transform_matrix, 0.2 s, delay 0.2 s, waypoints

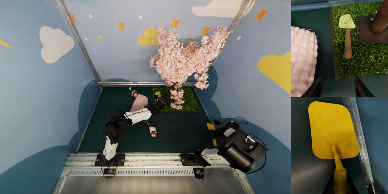R 168 -525 20, 23 -27 -94, -28 -94 20, 19. L 403 -27 107, 75 -10 -66, -15 -99 -1, 53. Camera -57 67 799, 64 -1 -77, 0 -100 1
right matrix: 0.934 -0.276 0.227 0.168 -0.213 -0.939 -0.269 -0.525 0.288 0.202 -0.936 0.020; gripper: 0.019
left matrix: 0.649 -0.146 0.747 0.403 -0.103 -0.989 -0.104 -0.027 0.754 -0.010 -0.657 0.107; gripper: 0.053

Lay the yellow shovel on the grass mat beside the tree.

right matrix: 0.932 -0.281 0.229 0.220 -0.216 -0.937 -0.273 -0.494 0.291 0.205 -0.934 0.079; gripper: 0.000
left matrix: 0.655 -0.140 0.743 0.403 -0.101 -0.990 -0.098 -0.027 0.749 -0.011 -0.662 0.107; gripper: 0.054
